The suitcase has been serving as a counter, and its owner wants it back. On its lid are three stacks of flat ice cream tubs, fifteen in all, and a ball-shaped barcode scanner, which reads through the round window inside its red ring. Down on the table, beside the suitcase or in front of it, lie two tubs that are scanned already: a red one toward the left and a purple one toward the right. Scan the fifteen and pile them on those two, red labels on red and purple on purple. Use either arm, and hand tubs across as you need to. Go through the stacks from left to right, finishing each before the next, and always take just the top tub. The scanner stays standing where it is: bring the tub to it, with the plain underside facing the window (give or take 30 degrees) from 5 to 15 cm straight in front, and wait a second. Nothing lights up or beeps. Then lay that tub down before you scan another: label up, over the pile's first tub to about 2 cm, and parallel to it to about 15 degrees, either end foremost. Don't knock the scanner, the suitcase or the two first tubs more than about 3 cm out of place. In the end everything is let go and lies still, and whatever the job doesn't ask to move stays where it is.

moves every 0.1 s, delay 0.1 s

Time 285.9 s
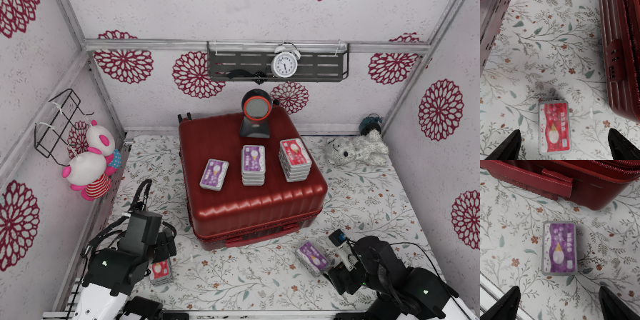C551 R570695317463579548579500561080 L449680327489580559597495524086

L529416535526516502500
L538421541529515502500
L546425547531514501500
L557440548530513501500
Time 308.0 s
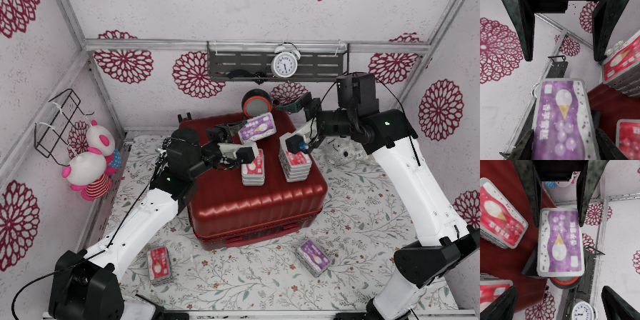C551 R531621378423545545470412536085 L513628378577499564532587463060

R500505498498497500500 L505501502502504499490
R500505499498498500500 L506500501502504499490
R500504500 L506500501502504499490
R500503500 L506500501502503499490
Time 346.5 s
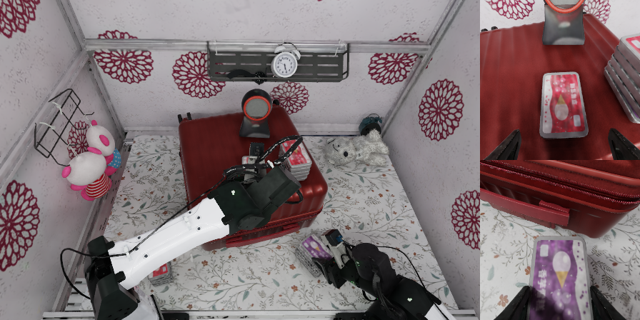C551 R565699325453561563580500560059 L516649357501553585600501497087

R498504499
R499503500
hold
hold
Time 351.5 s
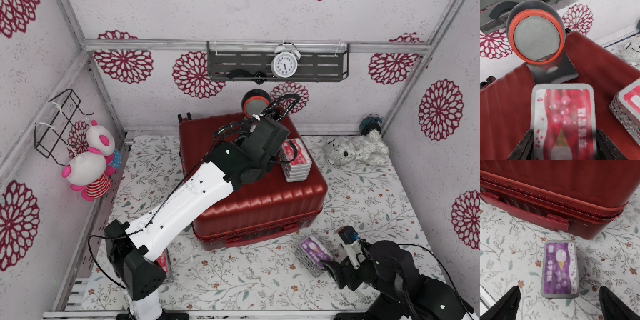C551 R568684320452562562579500561080 L519638378511551585592527471060

L505441507541517506490
L503441505541517505490
L502443502540517504490
L502443498539518503490
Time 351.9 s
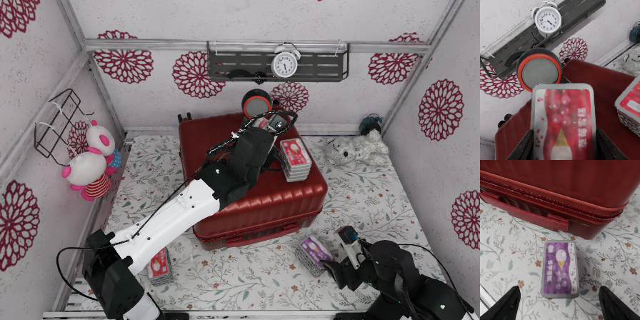C551 R568684320452562562579500561080 L519634381523528593581548466060

L501452496533516502490
L500460494527513501490
L498473494518509499490
L495484494510505498490
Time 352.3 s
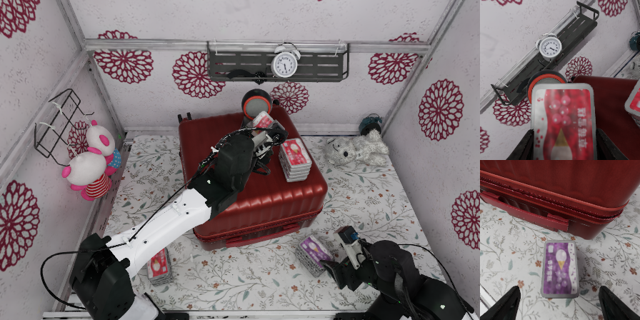C551 R568684320452562562579500561080 L519632383534511594571563467060

L495483493507503496490
L496478492506502494490
L497474492507502493490
L497473492507502493490
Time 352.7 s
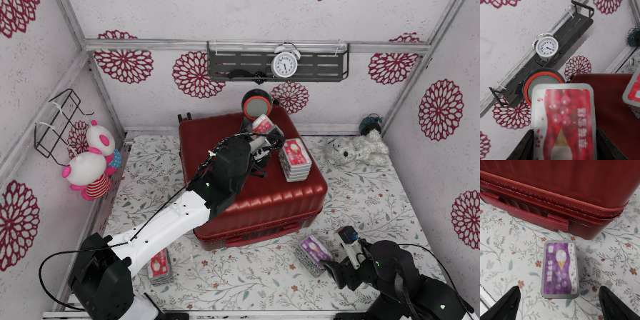C551 R568684320452562562579500561080 L519634383535511593568565467060

L497473492507502493490
L497473492507502493490
L497476493506501494490
L498484496504501496490
L500495499
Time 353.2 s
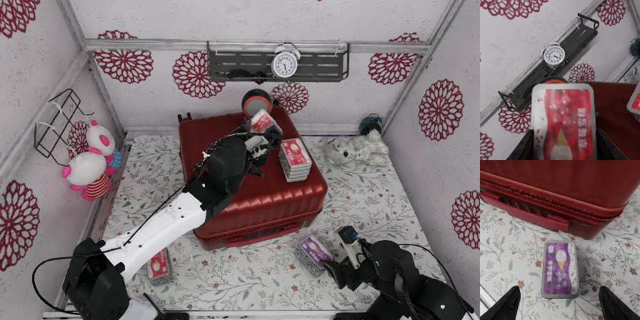C551 R568684320452562562579500561080 L518628381537504593571564470060

L502503501
L501505501
L501505501
L501505501
L501505501
L501505501
L501504501
L501504501
L501504501
L501504501
L501504501
L501504501
L501503501
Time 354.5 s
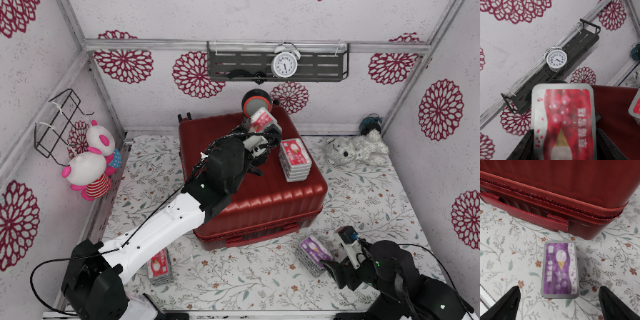C551 R568684320452562562579500561080 L518627381537502593571563470060

L500502501
hold
hold
hold
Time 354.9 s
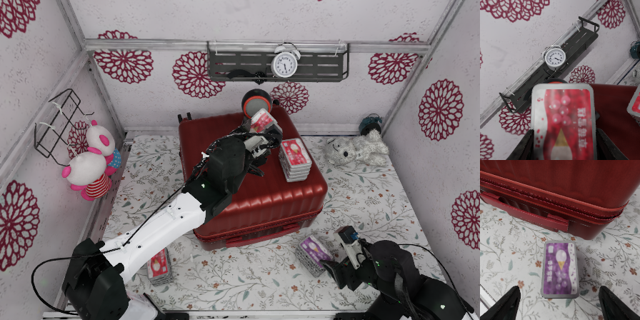C551 R568684320452562562579500561080 L518627381537503593571563469060

hold
R498491506502502501508
R496483513504505503508
R491462526509510506505
R488447538512515507500
R483432546515518509500
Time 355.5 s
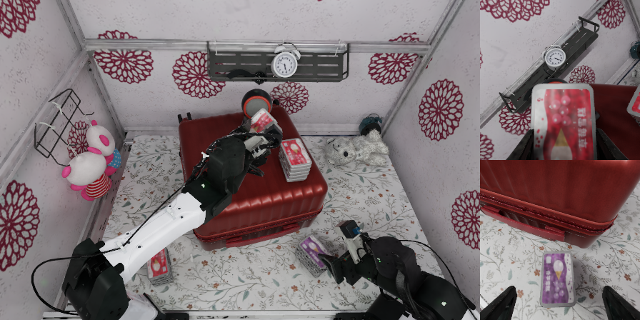C551 R566677324453557567582499558087 L518628381537503593571563469060

R482424551517521510500
R480423551517521510500
R480424550517521510500
R478428550517521509500 L493504497497497498490
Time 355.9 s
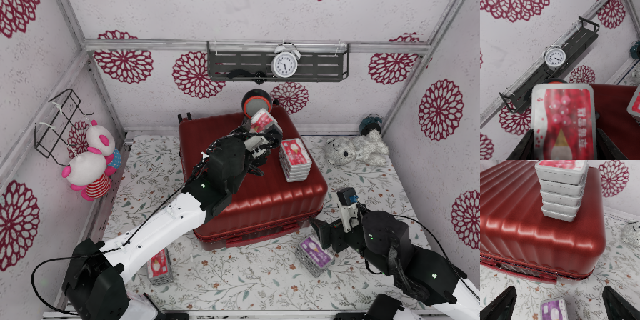C551 R558654338461543581590498544087 L518628381537503593571563469060

R478432549516521509500 L486510494493495497490
R479446545514518507500 L467521483485490495490
R481459541511515506500 L449528472479485493490
R487480529506510503500 L431528459476480490490
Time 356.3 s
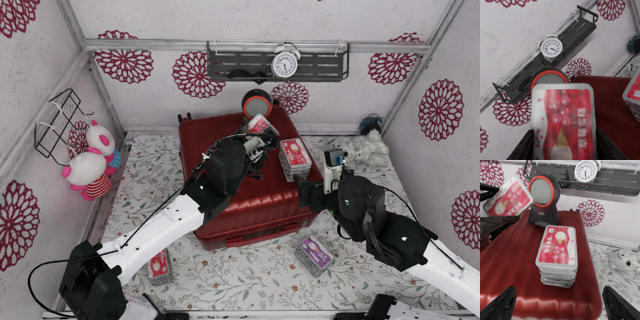C551 R549636354473529592596499529087 L514633379534512593573559466060

R490492519502506501500 L422529453474476488490
R496500510500504500500 L420533449474475488490
R498502505500503499500 L421538449474476489490
R500502503 L424543448474476490490
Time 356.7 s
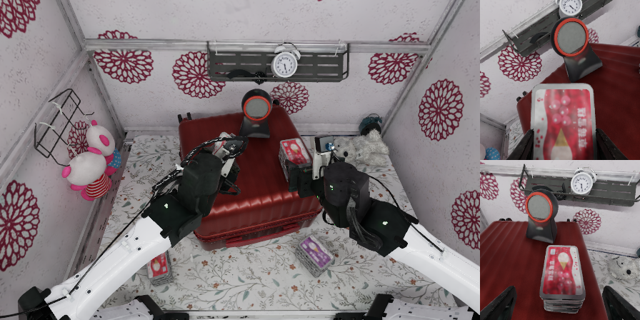C551 R545632360477526594597499524087 L493637365518529594587541471060

R500502503 L427544447474476490490
R500503502 L432547445475475489490
R500503502 L435550445476475489490
R500503502 L442556446477474488490
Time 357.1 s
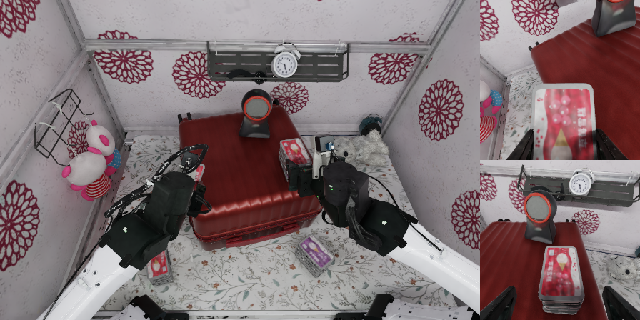C551 R545632360478525594597499523087 L472646350503547588596522484060

R500503502 L447559447477474488490
L458565450478474487490
L464567452479475487490
L472571456480477488490
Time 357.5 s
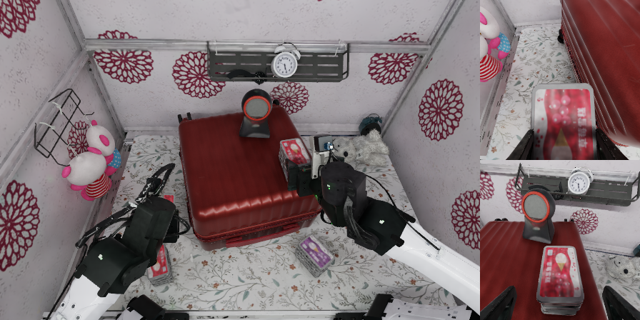C551 R545633361479526594598498522087 L456662335490564576599507507060

L476570459481478488490
L483562469486482491490
L488555477490487493490
L493544486495493497490
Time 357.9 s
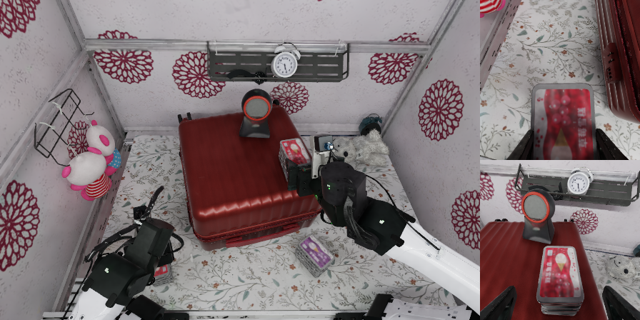C551 R545632361479525594598498522087 L449684324483578561596499527060

L494534493498496499490
L497524498
L498519500
L498515500
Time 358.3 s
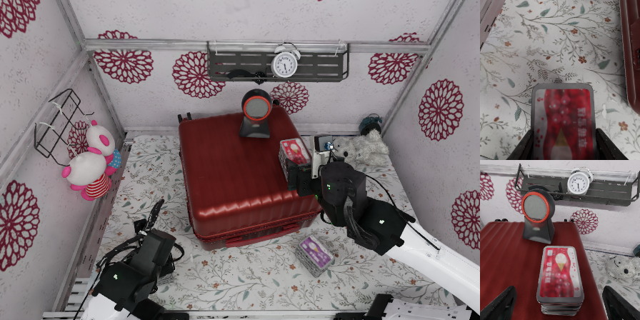C551 R545632361479525594598498522087 L448696321482581556595499532060

L498513499500500501490
L497509498
L497508497499501502490
L497506497
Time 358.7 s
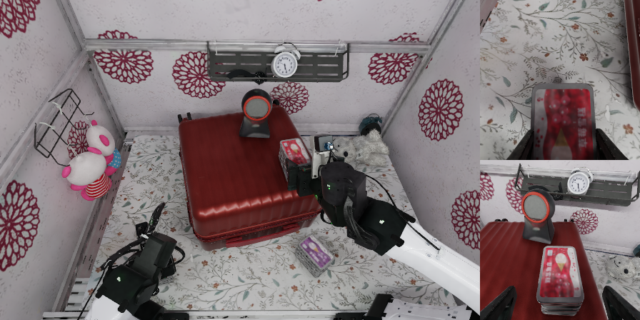C551 R545632361479525594598498522087 L448699321482581556595498532060

L497504497
L497503497
L497503497
L497503497
L497503497499501503490
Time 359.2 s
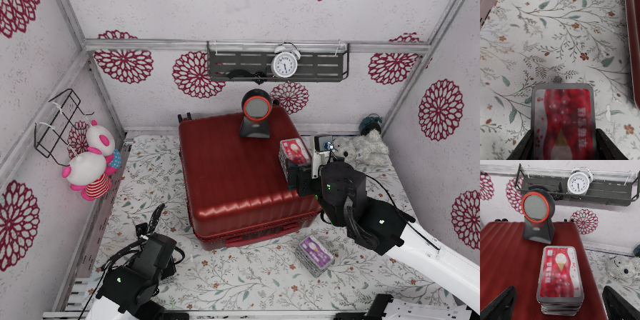C551 R545632361479525594598498522087 L448700321482581556595498532060

L497502497499500503490
L497501498
L497501498
L497501498
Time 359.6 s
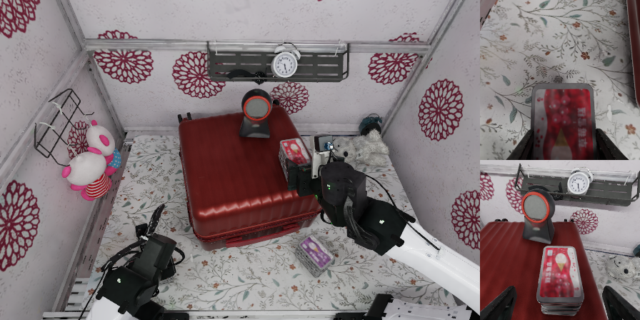C551 R545632361479525594598498522087 L447700321482581556595499532060

L498501499
L498501499
hold
hold
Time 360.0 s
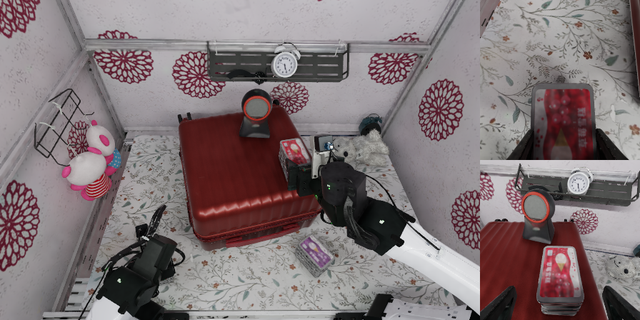C551 R545632361479525594598498522087 L447700321481580556595500532060

hold
hold
R497501504501498502500 L501500500499500500521
R493503509502497503500 L501500500499500500521
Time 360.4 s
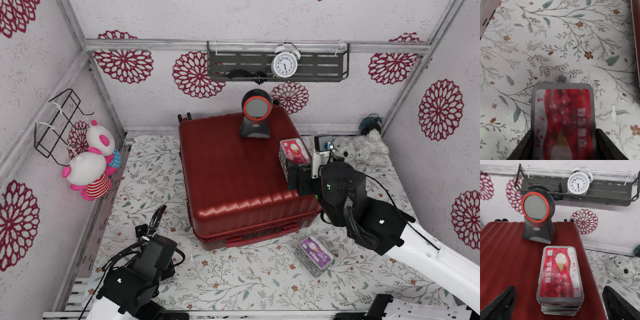C551 R545632361479525594598499522087 L447701321480580556595501533062

R493508514502497503500 L500500500500500500516
R494512518
R495514516500499500500 L499493500499501500500
R496514513500500498500 L498487500498502500500
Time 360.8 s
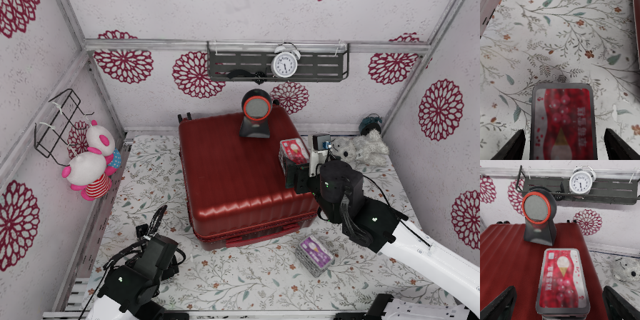C551 R544635364477524594597502523087 L447701320480581555595502533079

R498512509500500497500 L496475490496498501500
R501512507499500497500 L495465480493495501500
R501509505 L495464475496494502500
R501506504 L493468473499492503500
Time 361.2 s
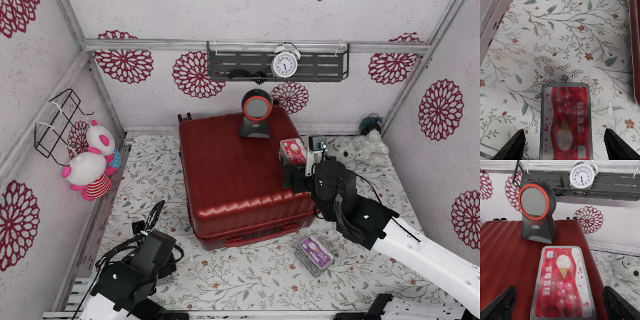C551 R544639367478525594597501523087 L446693319479582554594502534079

R500504503 L499478482501497501500
R500504502 L505483494502501499500
R500504502 L502489499
R500504502 L501493500
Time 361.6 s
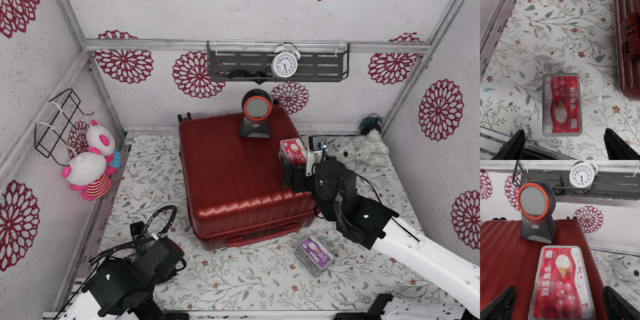C551 R544639367477525594597501523087 L449686315481581555595501531079

R500504502 L500496500
R500503501 L499496500
L499496500
L499496500
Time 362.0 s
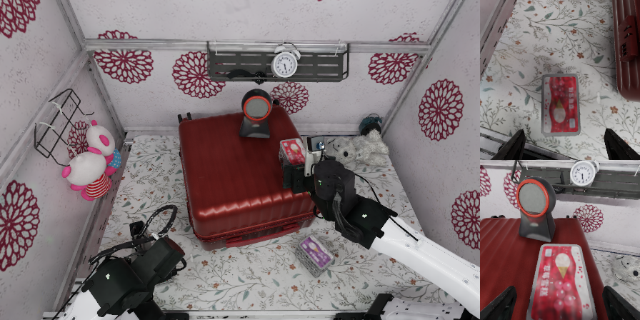C551 R544640367478526594597499523087 L449685315481581555595500532079

L499497500
L499498500
hold
hold
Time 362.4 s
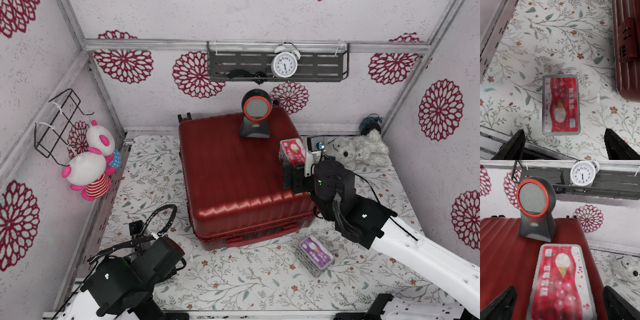C551 R544640367478526594597499523087 L449684315481581556595501532079

hold
hold
R500500500500501500463 L502495504502505502507
R500499500500501500463 L505490508503510504507
R500500500500501500480 L511475519507520508505
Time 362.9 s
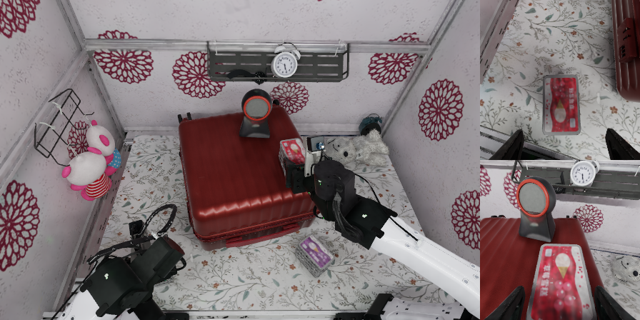C551 R544640367478526594597499523065 L449684315481581556595501531083

R500500500500500500491 L518463528511529511500
R500499500500500500491 L525449536516537514500
R500499500500500500492 L530441540519542516500
R501497499499500499490 L535437540521544516500
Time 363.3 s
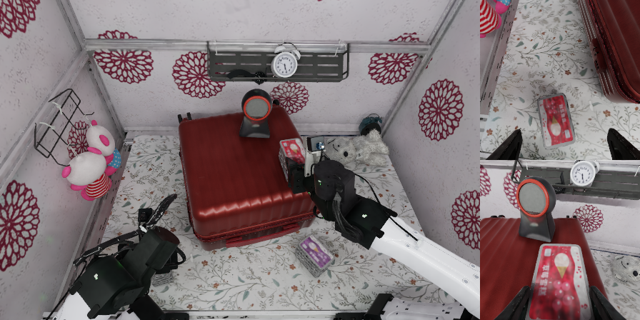C551 R544640367478526594597499523059 L452672322488573568599510507085

R501494498497500497490 L539436539522545516500
R494481499500493491490 L545437539523545516500
R487468500504485486490 L548437540525545516500
R478458501513474481490 L552440542527544516500
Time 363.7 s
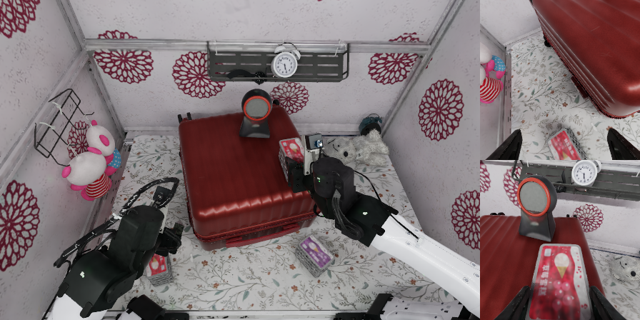C551 R543639367477528593597495526059 L460655333504559581593528475085

R471453502520466477490 L553441544529544515500
R468460502523463475490 L555444543530544515500
R465464501525461474490 L556445543531544515500
R467471500526461475490 L557448540532544515500
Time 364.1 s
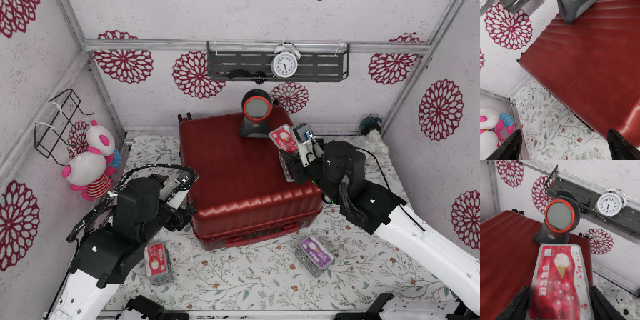C551 R538631370461525588585474545059 L470645345522548585576546454085

R469474499527461476490 L556449538533544515500
R471477498528461477490 L554452536533543515500
R472479497528461478490 L553453534534543514500
R473481495528461478490 L550457531533542513500
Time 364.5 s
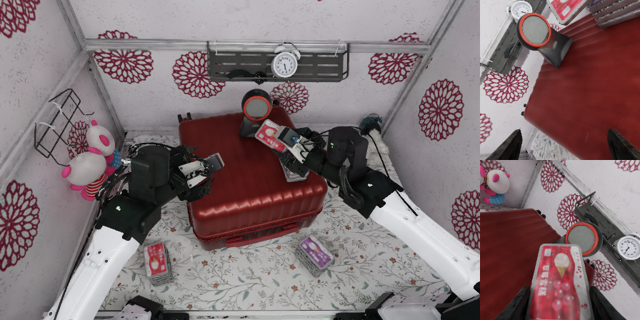C551 R531630373436524573551442564059 L486638362548539579541569441085

R475484494528461479490 L547459528533540512500
R477489493527462480490 L539465524528534509500
R480495493525464481490 L533471519523528506500
R484497495521470484490 L521478513515519502500
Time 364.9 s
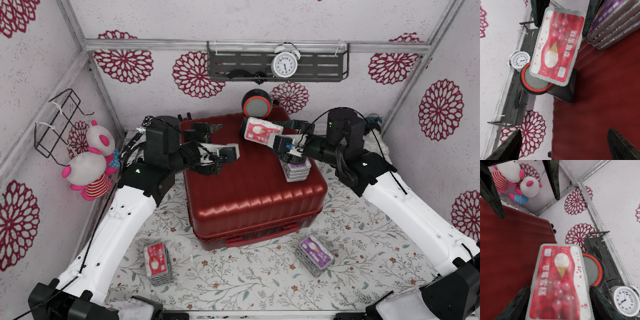C551 R524628376419524554515421559059 L498632375567532567513584448085

R488497497517476488490 L513482509510512499500
R493493499511485493490 L507484503507508498500
R497488501507491498490 L505485499506506497500
R499488499504495500490 L504485497506506497500
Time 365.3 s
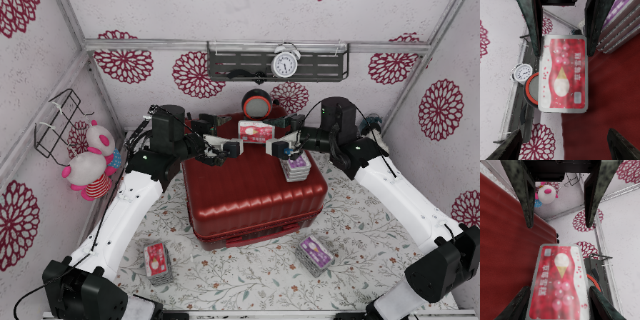C551 R521629378413528542495412548059 L501630379572530563506587451085

R500489497502496501490 L504487496506506497500
R500491496501497501490 L504487496505506497500
R500491496501497501490 L504487496505505497500
R500491496501497501490 L503489497505505498500
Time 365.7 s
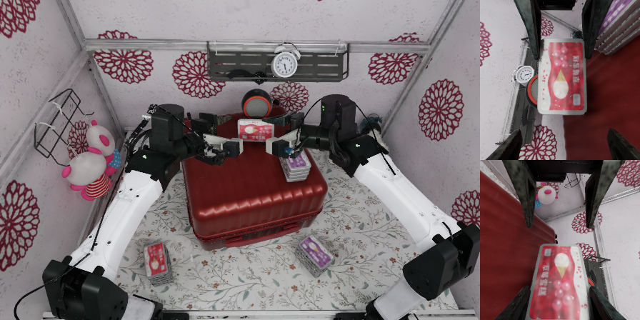C551 R521629379413528541494412546059 L501630379573529562506588452085

R500491496501497501490 L503491497504503498500
R500492497 L501493498502502499500
R500496498 L501496499
L500498499
